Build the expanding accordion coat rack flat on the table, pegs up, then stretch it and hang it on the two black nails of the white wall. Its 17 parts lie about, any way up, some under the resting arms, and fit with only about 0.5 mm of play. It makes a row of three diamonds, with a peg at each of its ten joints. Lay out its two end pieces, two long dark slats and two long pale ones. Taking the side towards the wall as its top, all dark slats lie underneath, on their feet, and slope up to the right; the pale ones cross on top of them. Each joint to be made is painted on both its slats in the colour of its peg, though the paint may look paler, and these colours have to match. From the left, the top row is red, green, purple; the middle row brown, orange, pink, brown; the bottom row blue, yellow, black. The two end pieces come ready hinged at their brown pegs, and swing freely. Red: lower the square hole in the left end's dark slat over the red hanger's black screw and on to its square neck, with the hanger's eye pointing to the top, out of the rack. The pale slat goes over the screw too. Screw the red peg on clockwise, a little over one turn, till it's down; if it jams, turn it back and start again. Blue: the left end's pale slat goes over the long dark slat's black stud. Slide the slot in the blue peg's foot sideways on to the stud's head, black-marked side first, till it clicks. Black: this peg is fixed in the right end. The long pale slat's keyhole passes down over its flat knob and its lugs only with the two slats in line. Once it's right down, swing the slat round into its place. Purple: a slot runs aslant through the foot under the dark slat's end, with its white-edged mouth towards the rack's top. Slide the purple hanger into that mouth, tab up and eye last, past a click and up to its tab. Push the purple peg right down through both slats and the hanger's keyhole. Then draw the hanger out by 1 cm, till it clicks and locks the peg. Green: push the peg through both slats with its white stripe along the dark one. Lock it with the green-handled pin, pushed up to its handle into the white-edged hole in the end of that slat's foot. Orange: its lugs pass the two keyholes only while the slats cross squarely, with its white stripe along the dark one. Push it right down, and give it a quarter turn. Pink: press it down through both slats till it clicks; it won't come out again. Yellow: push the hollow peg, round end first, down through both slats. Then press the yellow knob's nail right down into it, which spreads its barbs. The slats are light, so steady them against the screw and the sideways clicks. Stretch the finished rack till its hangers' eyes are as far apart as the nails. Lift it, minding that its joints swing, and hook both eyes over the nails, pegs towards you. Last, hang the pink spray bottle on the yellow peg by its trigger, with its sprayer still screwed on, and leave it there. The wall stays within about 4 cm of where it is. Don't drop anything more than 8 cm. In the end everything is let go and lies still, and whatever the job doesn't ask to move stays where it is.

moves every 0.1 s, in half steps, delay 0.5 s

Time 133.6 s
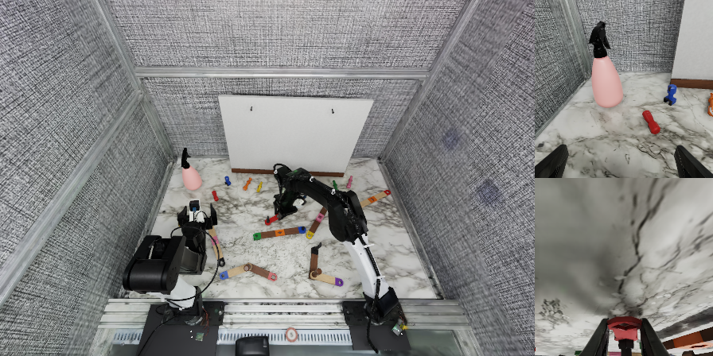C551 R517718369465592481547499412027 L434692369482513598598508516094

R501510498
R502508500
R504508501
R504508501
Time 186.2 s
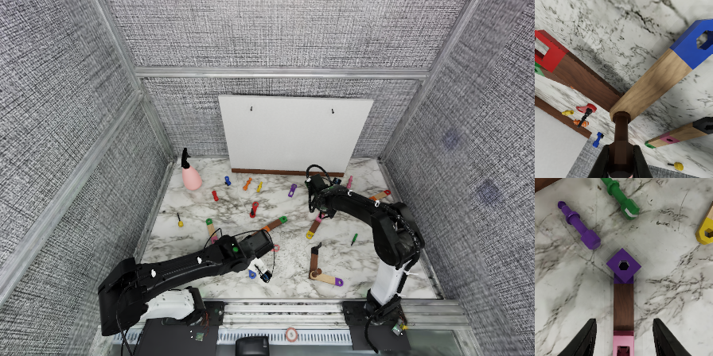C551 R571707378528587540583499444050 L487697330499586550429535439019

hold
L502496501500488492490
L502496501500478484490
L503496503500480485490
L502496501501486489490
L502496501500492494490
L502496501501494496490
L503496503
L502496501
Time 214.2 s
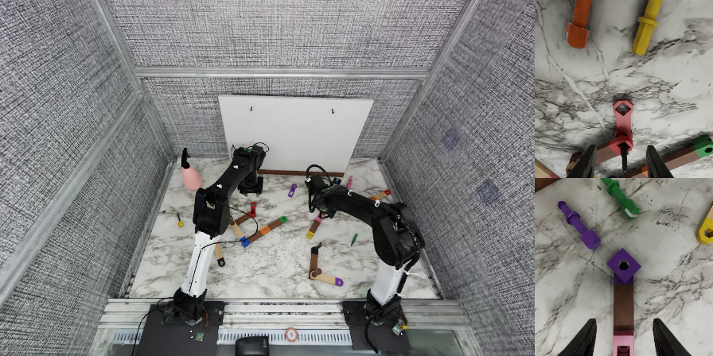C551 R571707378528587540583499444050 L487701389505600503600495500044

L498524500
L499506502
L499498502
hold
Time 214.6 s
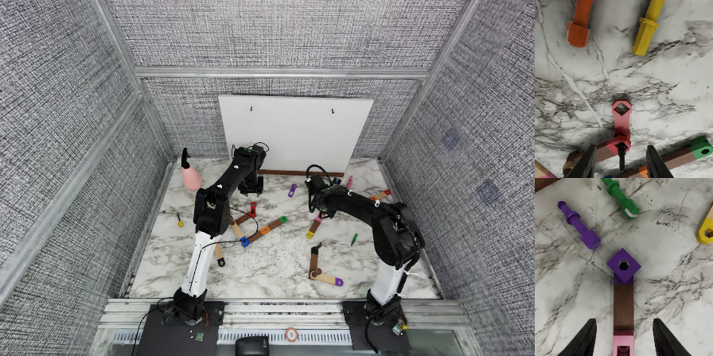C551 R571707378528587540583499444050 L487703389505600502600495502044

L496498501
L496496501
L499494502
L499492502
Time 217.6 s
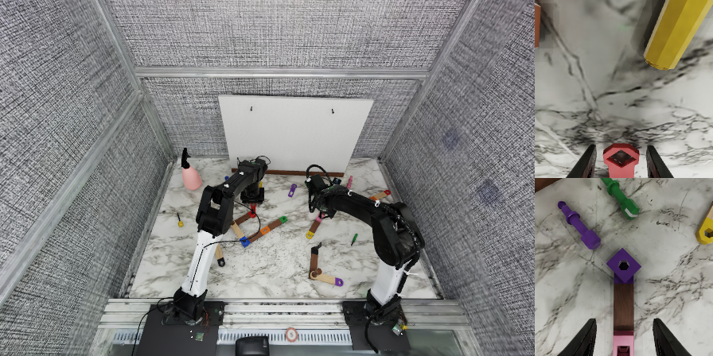C551 R571707378528587540583499444050 L487719388502600500600498501044

L500496502502500500495
L500496502500500500495
L500496502500500500495
L500496502500500500495
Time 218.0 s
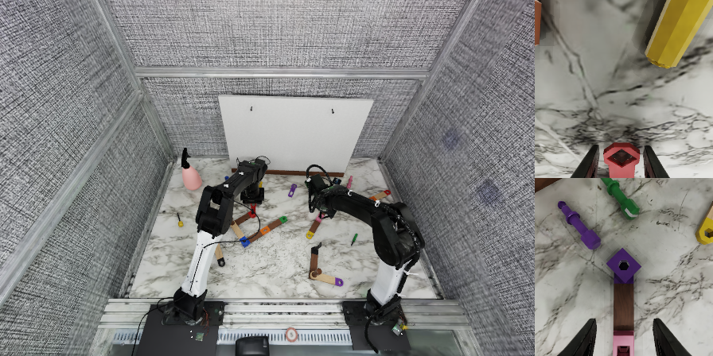C551 R571707378528587540583499444050 L487719387503600500600497501037

L500496500500500500495
L500496502500500500495
L500496500500500500495
L500496500500500500495
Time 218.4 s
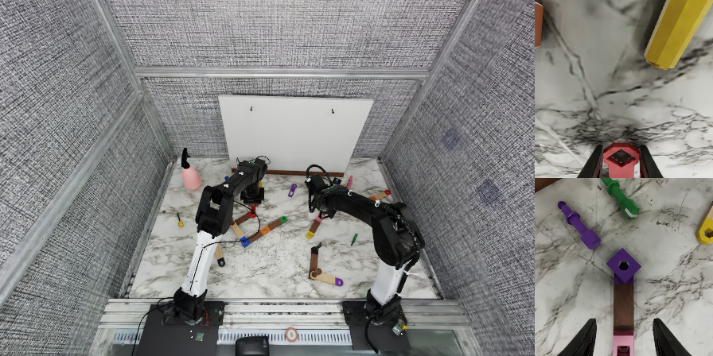C551 R571707378528587540583499444050 L487719388503600500600497502030

L500498500500500500508
hold
hold
hold
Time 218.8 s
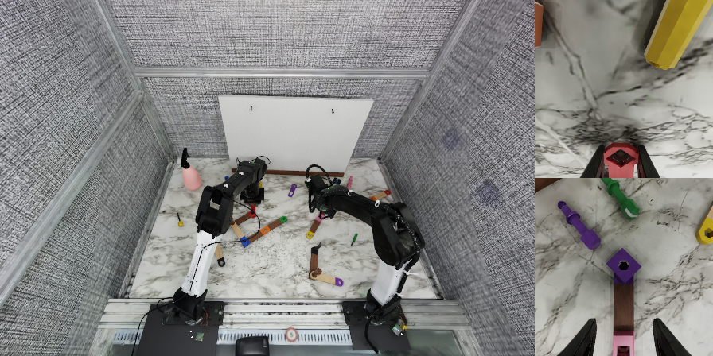C551 R571707378528587540583499444050 L487719388503600501600497502028

hold
L502500500500506500500
L506500499500512500500
L508500498500516500500
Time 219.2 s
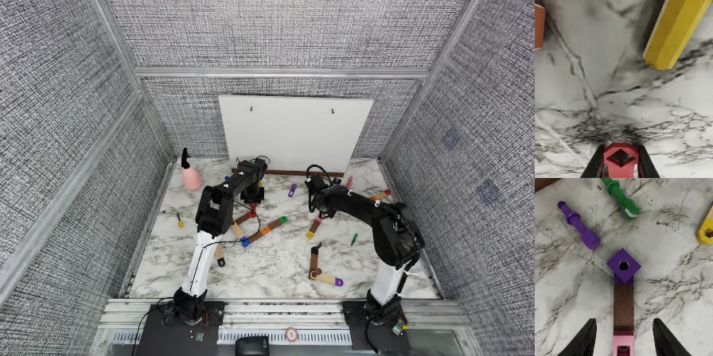C551 R571707378528587540583499444050 L487719388503600501600497502028

L510500499500520500500
L510502499500522500500
L510504499500524500500
L510506498498524500500
L510508498498524500500
L505510497498518500500
L503514497496512501500
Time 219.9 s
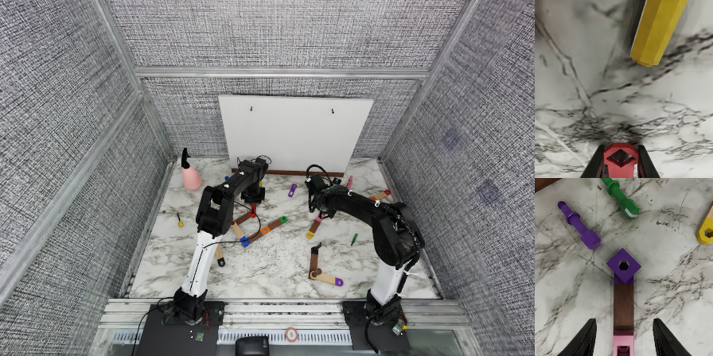C551 R571707378528587540583499444050 L488718388503600501600497495028

L501516496496508501500
L501516496496506501500
L501518496496506501500
L501518496
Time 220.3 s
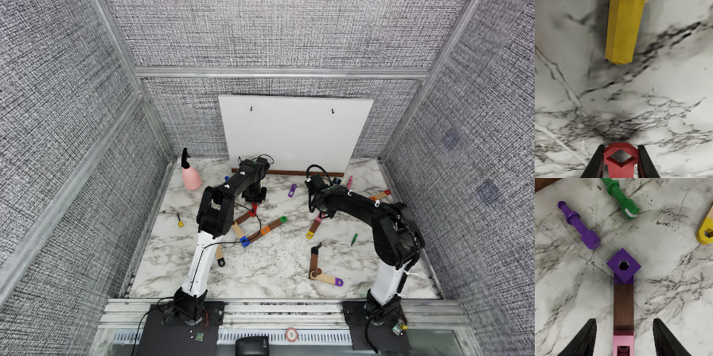C551 R571707378528587540583499444050 L490717388503600501599497486028

L499518496
L499518496
L500516498
L500516498
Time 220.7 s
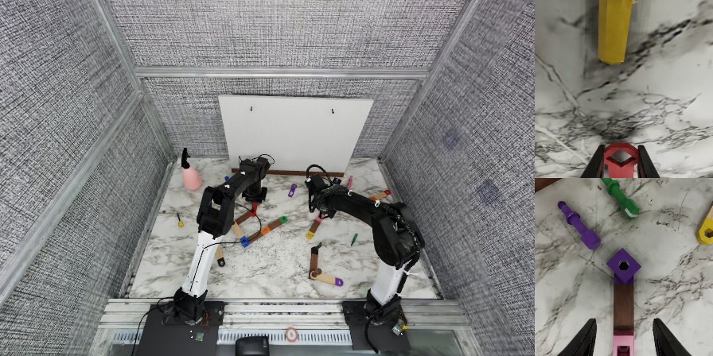C551 R571707378528587540583499444050 L490717388503600501599497483028

L500514498
L500508498
hold
hold
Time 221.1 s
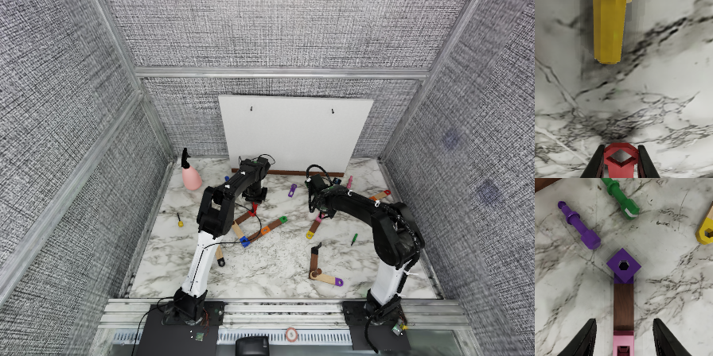C551 R571707378528587540583499444050 L490717388503600501598497482028

hold
L500498500502498500526
L500498500502498500526
L500496502502498500515
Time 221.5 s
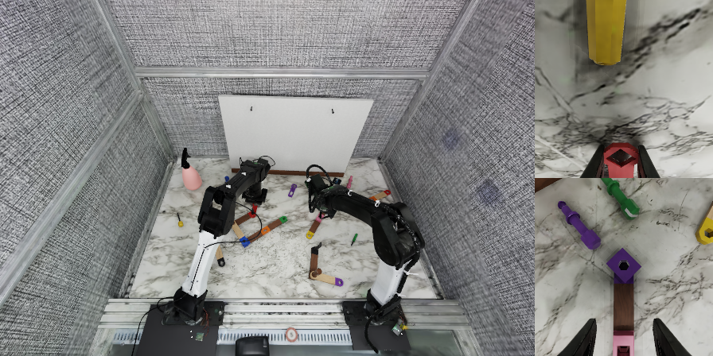C551 R571707378528587540583499444050 L490719388503600500598497482028

L502494501
L502494501
L500494502
L500494502
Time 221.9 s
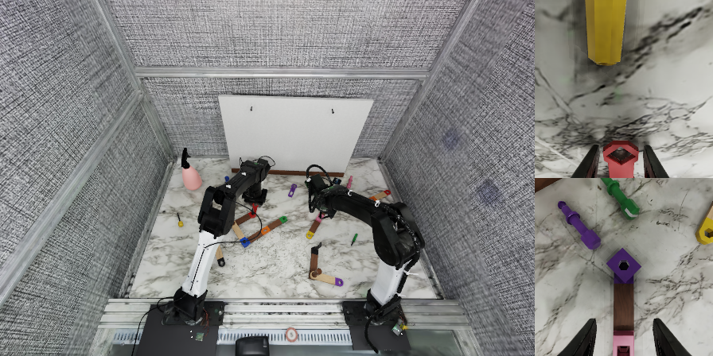C551 R571707378528587540583499444050 L489719387502600499598497482052

L500494502
L502494501
L500494502
L500494502
L500494502
L500494502
L500494502
L500496500
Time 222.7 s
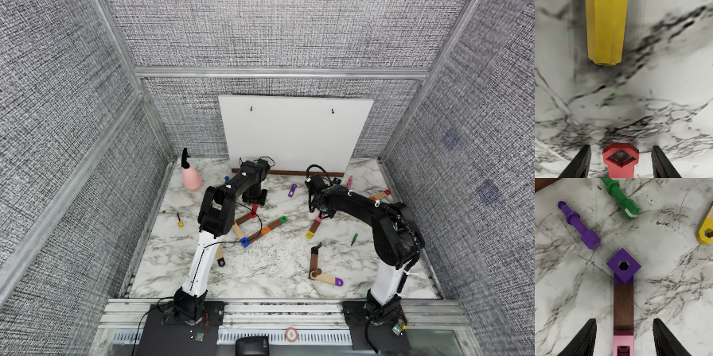C551 R571707378528587540583499444050 L490720387503600499598497482053

L500496500
L500496500
L500496500
L500496500
L500468500500502500495
L500442498500502500495
L498410492500502500495
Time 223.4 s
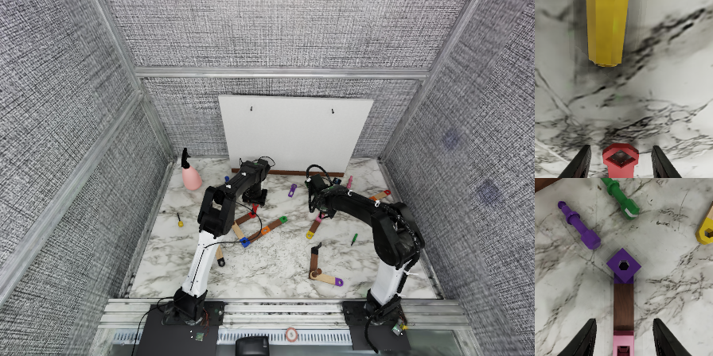C551 R571707378528587540583499444050 L490720388503600500598497482053

L494390485500504498495
L491410473498520500495
L487438466494536501495
L486468460493548504500
L487484458491552504500
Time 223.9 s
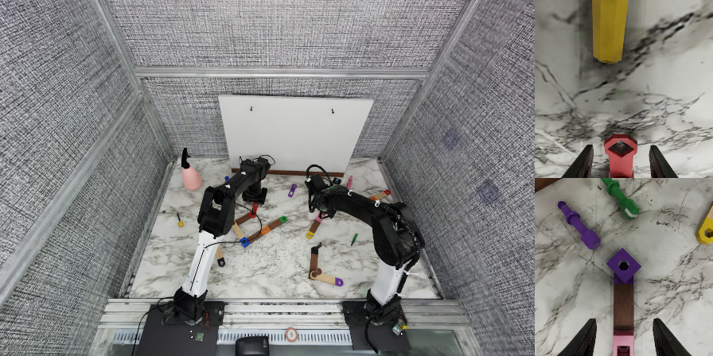C551 R571707378528587540583499444050 L490714388503600501598497482048

L487492456493556504500
L488492460495558503500
L489492464498558500500
L493492471500558500500
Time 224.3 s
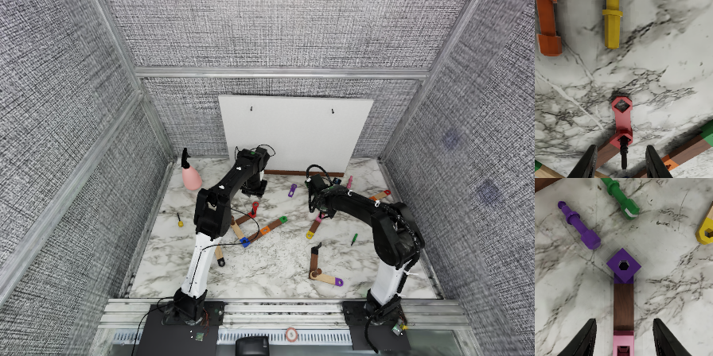C551 R571707378528587540583499444050 L489700386504600503596497472042

L493496473502558500500
L495500474502560500500
L495502472502560500500
L494502475502560500500
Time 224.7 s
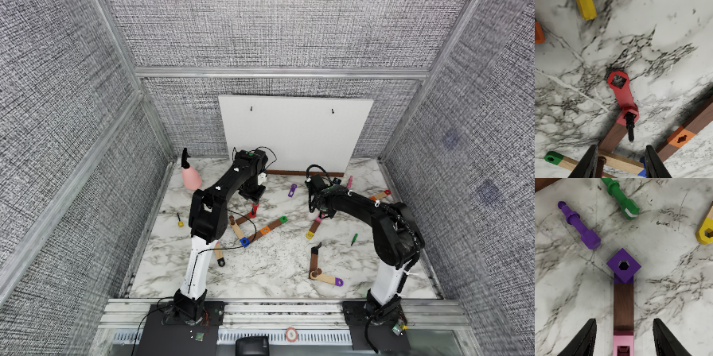C551 R571707378528587540583499444050 L486698379502600498586497448042

L494502475502558500500
L494502475502558500500
L494504475502558500500
L493504473502560500500
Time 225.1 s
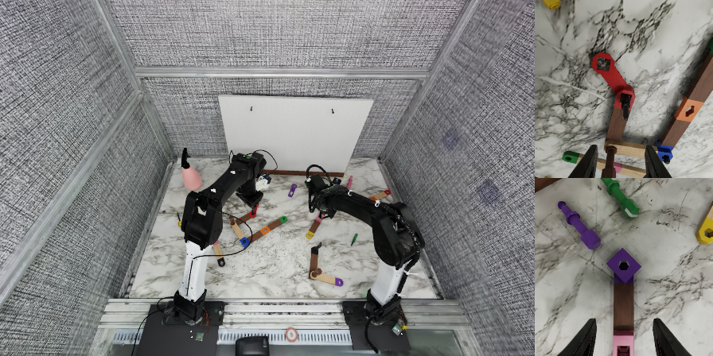C551 R571707378528587540583499444050 L484697373502600497569497428042

L493504473502560500500
L493504473502560500500
L493504473502560500500
L493504473500558500500
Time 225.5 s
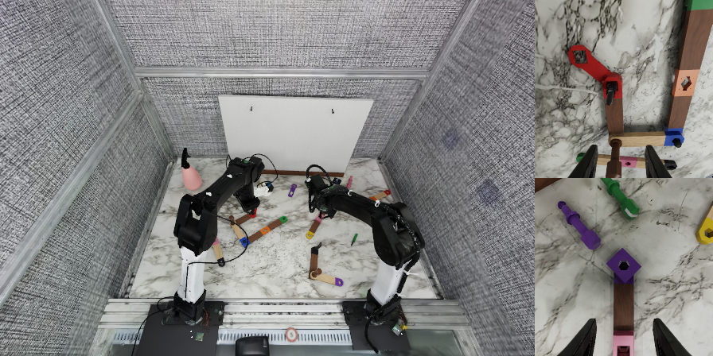C551 R571707378528587540583499444050 L483697368501600497548497412042

L493506473500558500500
L493506473500558500500
L493508471500560500500
L493508471500560500500
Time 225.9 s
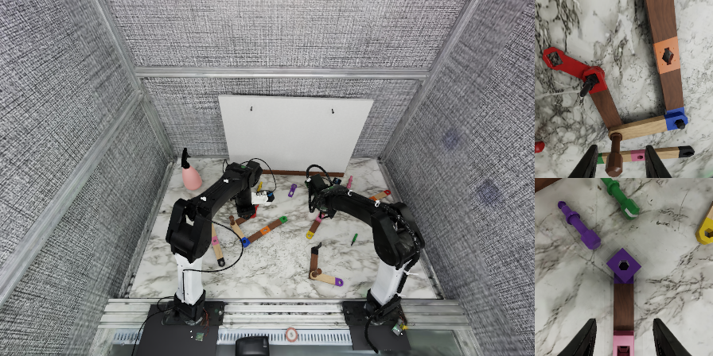C551 R571707378528587540583499444050 L481696363500600497522497403042

L493510471500560500500
L492512469499558502500
L493518471499558502500
L493520471498558500500
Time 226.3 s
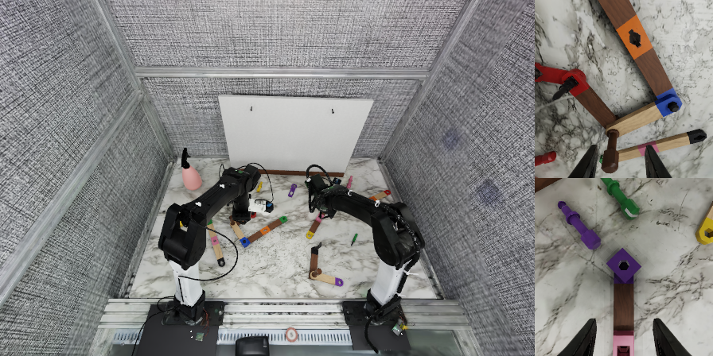C551 R571707378528587540583499444050 L480696358500600497496497400042

L494530477498544500500
L497536486500530500500
L500538494500518500500
L501534498500510500500
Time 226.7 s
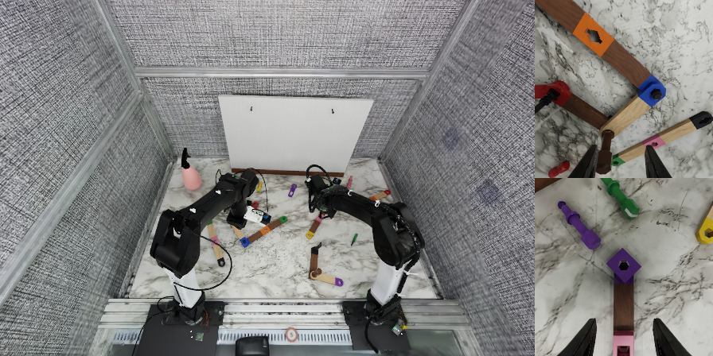C551 R571707378528587540583499444050 L478697353499600498470497405042

L502528500500506498500
L502524500
L501524498
L501524496
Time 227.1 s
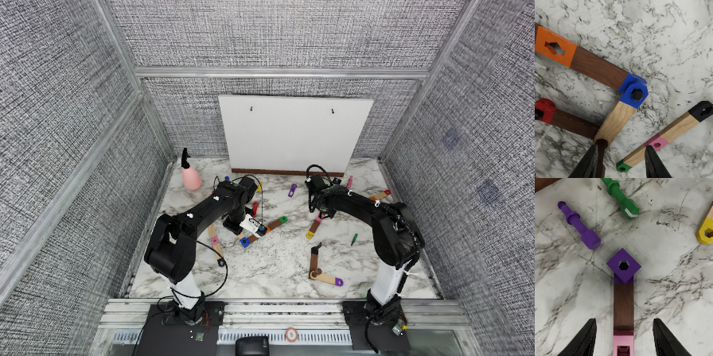C551 R571707378528587540583499444050 L477700349498600497455497411041

L501522496
L501516498
L504510499
L504508499
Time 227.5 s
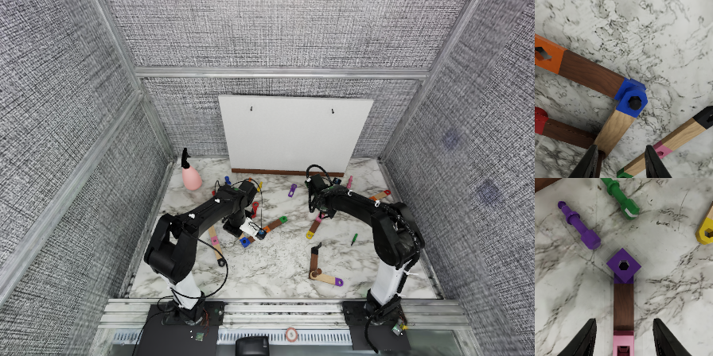C551 R571707378528587540583499444050 L477704348498600498453497412041

L501508498
L501508496
L501508496
L501508496
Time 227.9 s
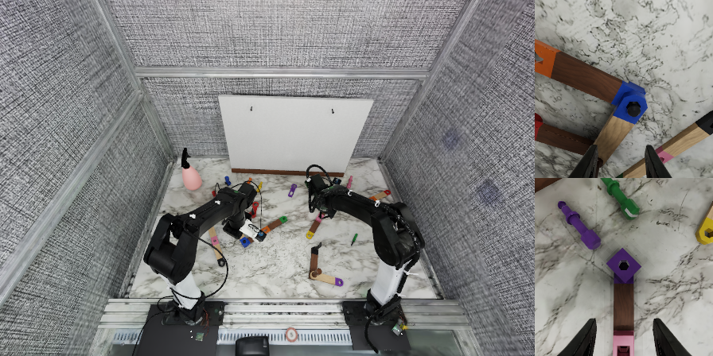C551 R571707378528587540583499444050 L477706348498600498453498412041

L501506496
L501506496
L501506498
L501506498
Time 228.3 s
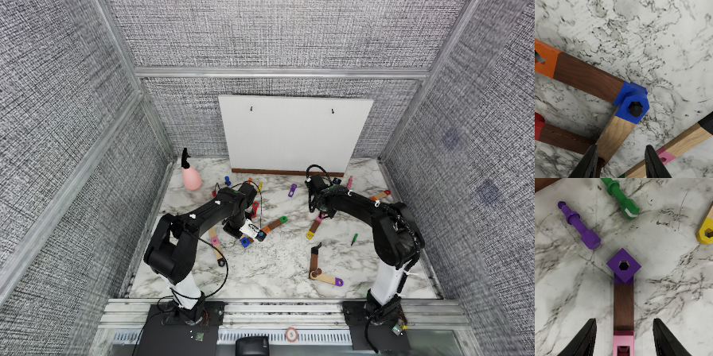C551 R571707378528587540583499444050 L477706348498600499452498412041

L501504498
L500504498
hold
hold
hold
